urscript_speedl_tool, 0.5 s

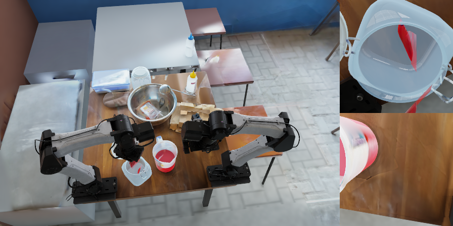R 108 897 439, -21 96 16, 96 18 20, 93. L -155 928 404, -2 100 -2, 92 1 -39, 8. Camera 1111, 0 83 56, 100 0 0

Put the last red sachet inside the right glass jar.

speedl(in_tool([0.000, 0.000, 0.001, -0.01, 0.00, 0.00]), a=5) # right
rq_move(3) # right
speedl(in_tool([0.010, 0.005, 0.059, 0.37, 0.16, -0.09]), a=5) # left
rq_move(246) # left
